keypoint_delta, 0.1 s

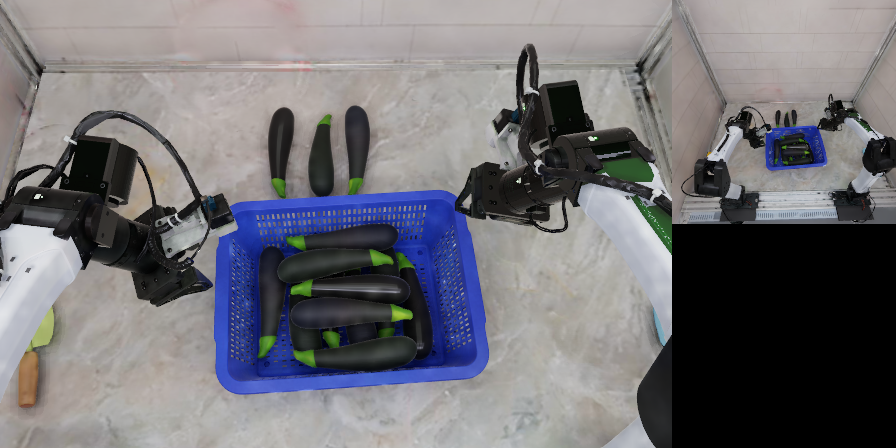R 195 734 379, -37 90 23, -93 -37 -4, 50. L -188 725 288, 46 88 15, -37 4 93, 61. Camera 883, 0 90 43, 100 0 0

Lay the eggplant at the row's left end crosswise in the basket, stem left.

R504491492495501489504505488 L492489501512491511507497499
